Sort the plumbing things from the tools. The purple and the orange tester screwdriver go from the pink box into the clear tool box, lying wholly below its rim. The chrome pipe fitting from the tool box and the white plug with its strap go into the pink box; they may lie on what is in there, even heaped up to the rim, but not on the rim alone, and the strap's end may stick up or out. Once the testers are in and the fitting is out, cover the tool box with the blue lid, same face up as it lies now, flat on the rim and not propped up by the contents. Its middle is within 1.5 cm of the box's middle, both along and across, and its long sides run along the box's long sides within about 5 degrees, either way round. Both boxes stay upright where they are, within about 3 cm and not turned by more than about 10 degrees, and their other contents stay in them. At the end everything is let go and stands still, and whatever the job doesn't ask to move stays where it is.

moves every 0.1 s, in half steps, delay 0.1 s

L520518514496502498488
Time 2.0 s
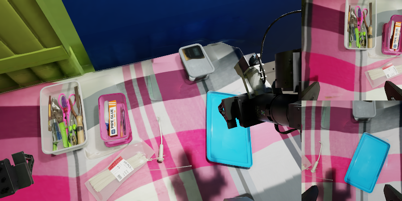C566 R558613297488589544596499529092 L424612258484588545595502531093

L539536530491504496488
L552548540488504497494
L530534530492498498500
L528536529492494498488
L535540534492494498488
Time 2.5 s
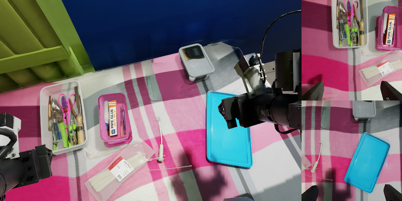C566 R558613297488589544596499529092 L433620264489591540597501525075

L546550542488498497494
L530538530490496498500
L530536530492494498488
L536538535493496497488
L548550543489498495494
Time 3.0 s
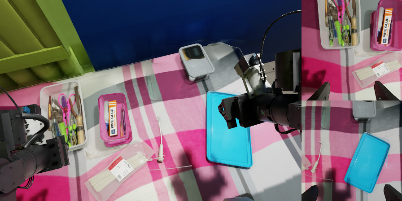C566 R558613297488589544596499529092 L443628271492594534598501522059

L532540531490496498500
L534538532492496498488
L538538536492498498488
L550550544490500498494
L533536533493498497500
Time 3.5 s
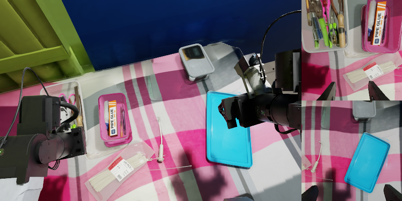C566 R558613297488589544596499529092 L452638278495597524598500519047

L533532533495496497488
L539532539495498497488
L554540550493500497494
L539524543
L538518547500498496488
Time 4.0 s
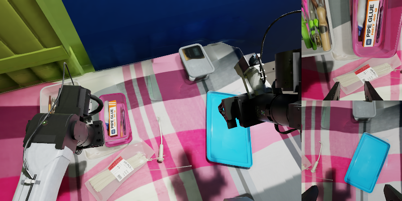C566 R558613297488589544596499529092 L461649283497599514598501517036

L544518552500500496488
L553530556498502495494
L544526543
L537518538500498496488
L535508539501498494488
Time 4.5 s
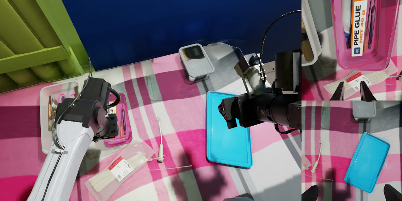C566 R558613297488589544596499529092 L467656289497600509599501516018

L535508539501500494494
L533512529499500493500
L529508523499500493500
L525504521
L524502520
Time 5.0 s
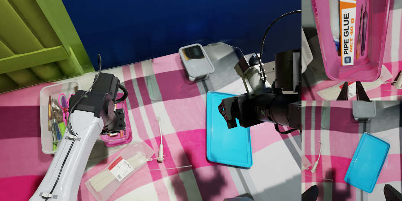C566 R558613297488589544596499529092 L472659294499600508599500515013

L525502518500500496500
L525502518
L524502520
L517500515
L515496511
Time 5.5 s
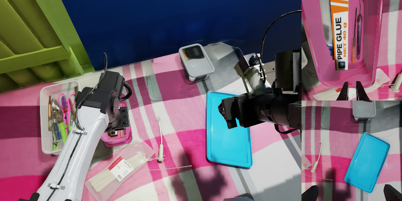C566 R558613297488589544596499529092 L474661296499600507599500514013

L513492510
L511492510
L513492510
L511492510
L510494507
L506498505
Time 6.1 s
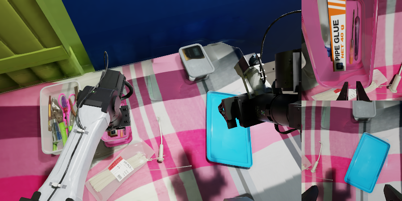C566 R558613297488589544596499529092 L475660297500600508599498515013

hold
hold
hold
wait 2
L500530500495504497500
L499558502493508497500
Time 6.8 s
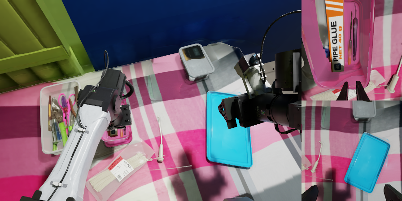C566 R558613297488589544596499529092 L476661297501600508599498515013

L499558497491508496500
L495566491492508498500
L494562490494506499500
L492554489494504499500
L489550486494504499500
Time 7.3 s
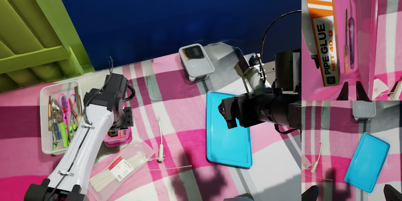C566 R558613297488589544596499529092 L477670298503600505599496512013

L488546488
L487544490
L485540489
L485534489
L485528489
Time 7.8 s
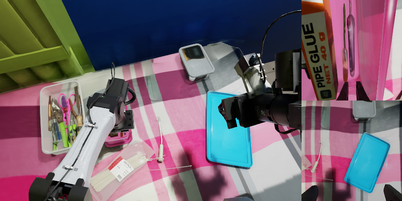C566 R558613297488589544596499529092 L477676298504600505599495511013

L487522490
L487518490497500501514
L487518490495500502514
L487516490496502500508
L489516490
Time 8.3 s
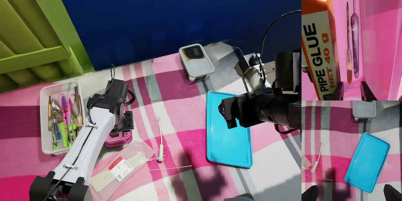C566 R558613297488589544596499529092 L477676298504600505599495512026

L489514490
L492508494
L494510499499500502485
L494516499499500502485
L496518500501498503492
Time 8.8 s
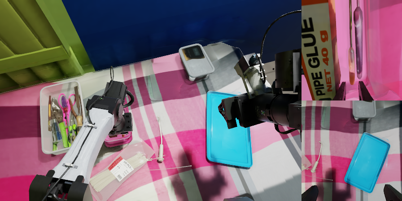C566 R558613297488589544596499529092 L476679296504600503599495511012

L496518498
L496510498
L498504499
hold
hold
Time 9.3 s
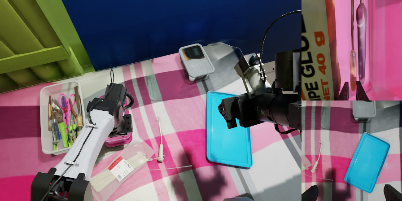C566 R558613297488589544596499529092 L476681296504600503599495511012

hold
L499502502
L504504502
L504510502
L502516501
L501514498
L502516496
L502518496
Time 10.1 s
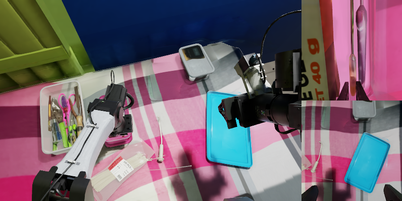C566 R558613297488589544596499529092 L476683297505600504599495511012

L502516496
L502512496
L501508494
L500508496
L501508494
L503508495
L500508496
L498508495
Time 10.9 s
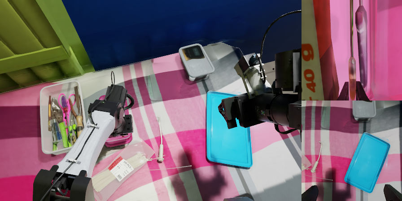C566 R558613297488589544596499529092 L476684297505600505599495511012

L498506495
L498506495
L498506495
L497506496497502501488
L499506497497502501488
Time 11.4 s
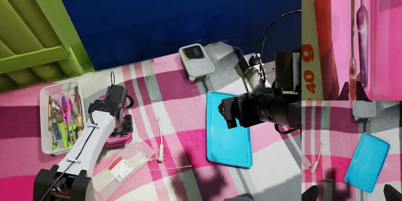C566 R558613297488589544596499529092 L476685297504600504599495512009

L499504497497502501492
L499504497497502501492
L500502500498502499492
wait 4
L501472507507502499492
L503442512517502497492
L501404516519500498492
L501366516519498498492
L502330528521496497492
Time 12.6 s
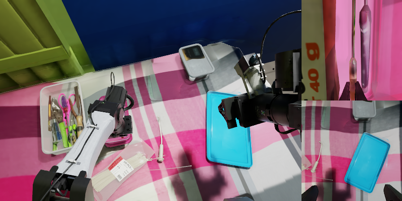C566 R558613297488589544596499529092 L475683295503600502599497512009

L505346545529496496492
L503340546529494496492
L475366539521494497492
L450384549523492498492
L450418545521494499492
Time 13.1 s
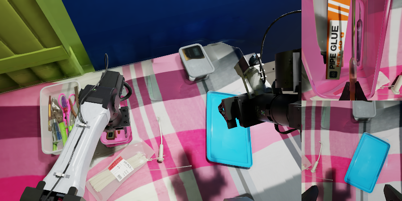C566 R558613297488589544596499529092 L473661298502600505599497516009

L436448541515496501492
L433466539513500500492
L420470542514500502492
L442464534515502501492
L443462535515502501492
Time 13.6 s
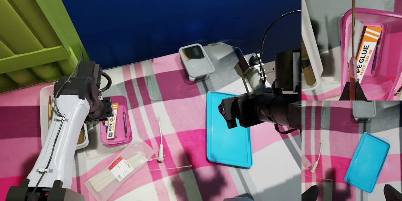C566 R558613297488589544596499529092 L458661303500600506597498523009

L437462539515502501492
L422464543516502503492
L438464533514502502492
L438464533514502502492
L435462538516502503492
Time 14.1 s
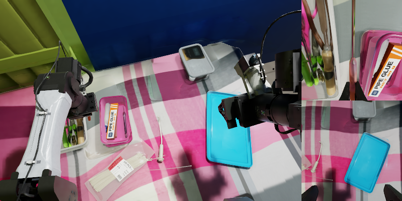C566 R558613297488589544596499529092 L446662307499600507597499525009

L424464544516502503492
L439464531514502502492
L442476530512502503492
L441486532512502503492
L452486530512502503492
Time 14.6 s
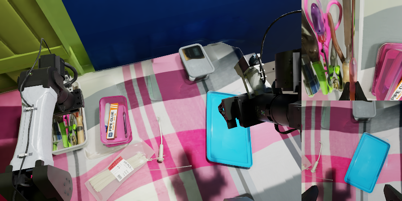C566 R558613297488589544596499529092 L434665312498600508596500527009

L460504523504502500492
L473512520501504498492
L483512521501506498492
L488510516501504498492
L490498517505504498492
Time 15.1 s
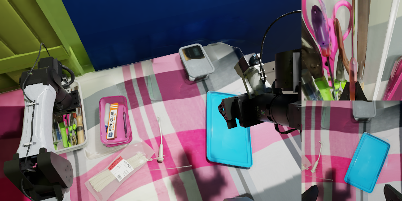C566 R558613297488589544596499529092 L429676313499600499596501528009

L491490518509504500492
L492488516507504499492
L496486514508504497492
L496488518508502497492
L499484515508502497492
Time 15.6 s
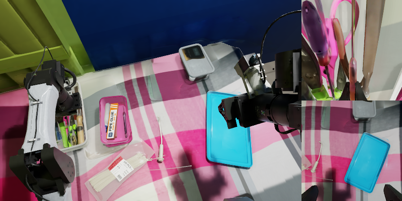C566 R558613297488589544596499529092 L428680313498600496596503527009

L499484517510502498492
L499482517511502496492
L499484515508502497492
L499484515508502497492
L499484515510502498492
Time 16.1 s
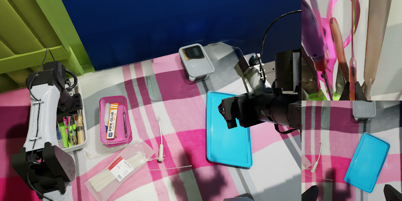C566 R558613297488589544596499529092 L428682313498600495596503527009

L499482515511502496492
L500482513509502495492
L500482513509502495492
L500482513509502495492
L500482513508502497492
L500482513508502497492
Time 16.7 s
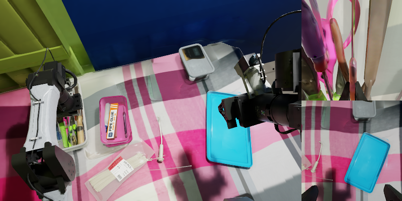C566 R558613297488589544596499529092 L428681313499600496596502527009

L499484511507502499492
L499488506
L500490504
L498490504
L499492502
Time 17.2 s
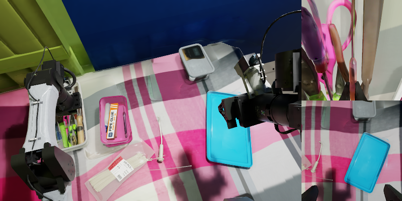C566 R558613297488589544596499529092 L428680315500600499596500526009

L500494500
hold
L501496498
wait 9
L500496500
L499494502
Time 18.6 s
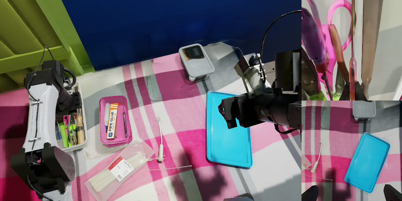C566 R558613297488589544596499529092 L428680314500600498597501526009

L499494502
L499494502502500501514
L499494502502500501509
L499494502502500501506
L502496501
hold
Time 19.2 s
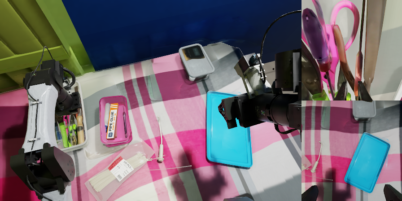C566 R558613297488589544596499529092 L427680314499600498596501526018

hold
hold
L502470505507500499500
L500438509514500502500
L503406508523502502500
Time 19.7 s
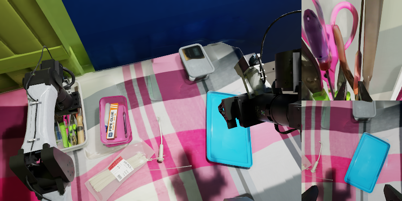C566 R558613297488589544596499529092 L427677315499600501596501526018

L506388507529504500500
L531412490520506496500
L558448477509510491500
L557486474501510489500
L572508474497510488500
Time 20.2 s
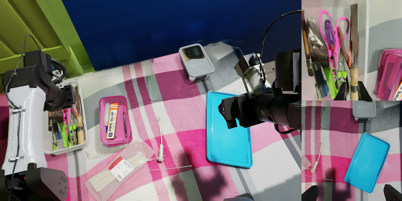C566 R558613297488589544596499529092 L432659313501599515597496524018

L577512473495508487500
L587510466495508487500
L563504479498504490500
L564502477498504490500
L567506475498504490500
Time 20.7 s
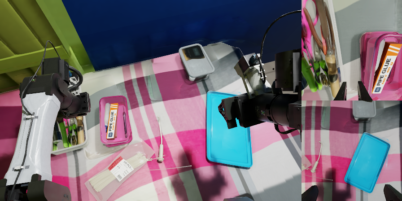C566 R558613297488589544596499529092 L446660307508599514598490517018

L581508465496504489500
L564506477497502492500
L562504476496502489495
L566508474496502489495
L575510467494504488500
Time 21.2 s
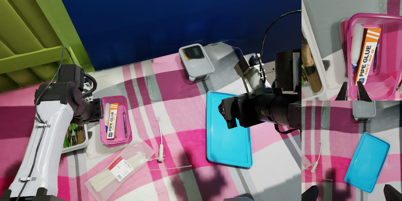C566 R558613297488589544596499529092 L459660301513598512598485514013

L565506475496502489500
L554506479497502492500
L544508483497500492500
L542508482494500493500
L540508486496500494500
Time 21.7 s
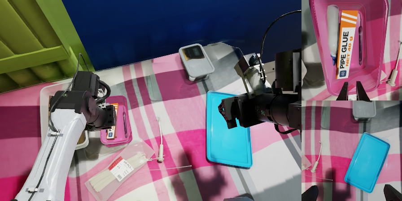C566 R558613297488589544596499529092 L470660297519598511597480511013

L533508487496500494500
L528506489
L524506491
L524506491
L524508491497500496500
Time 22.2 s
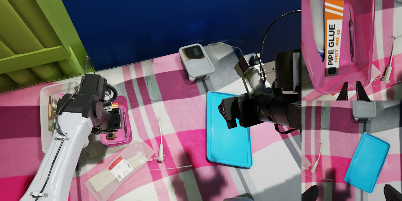C566 R558613297488589544596499529092 L474660294521597510597478510013

L524508491
L516508494
L511506496
L507506499
L507506499
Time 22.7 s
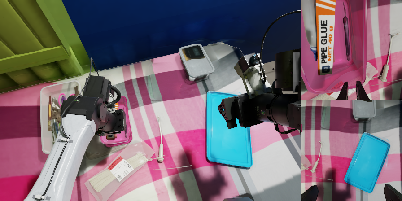C566 R558613297488589544596499529092 L476660293521597510597478510013

L507506499
L507506499
L504506500
L503506499
L502506501
L500506500
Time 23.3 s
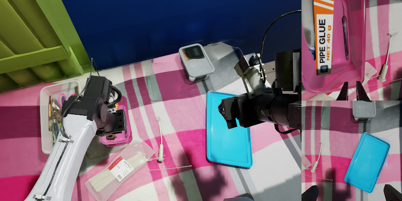C566 R558613297488589544596499529092 L477660293522597510597477510013

L500506500
L500506500
L500506500
L500506500
L500506500
L500506500
L500506500
L500506500
L500506500
L500506500
L500506500
L500504500
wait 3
L498528504496500498500
L498558508495498496500
